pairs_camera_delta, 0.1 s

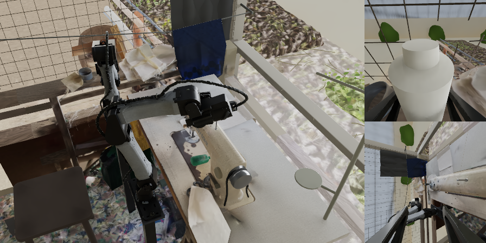R 78 -61 1196, 15 -28 95, 14 96 26, 65. L -412 -313 1805, -38 -49 78, 92 -25 29, 73. Camera 1100, 0 -75 -66

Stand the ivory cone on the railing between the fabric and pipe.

R: position x=+0 y=+0 z=+0 rotation rx=-0.1 ry=+0.0 rz=+0.0 grip=+1 | L: position x=+0 y=+4 z=+3 rotation rx=-1.0 ry=+0.3 rz=-0.4 grip=+20
